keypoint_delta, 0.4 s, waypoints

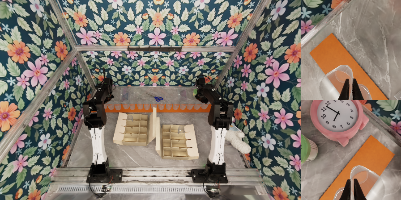R 436 810 648, 44 86 26, 63 -9 -77, 6. L -371 810 644, -43 87 24, 65 11 75, 6. Camera 883, 0 78 63, 100 0 0

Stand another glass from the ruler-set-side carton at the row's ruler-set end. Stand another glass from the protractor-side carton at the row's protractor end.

R499505492487504509505502488 L499503496514503509497501490
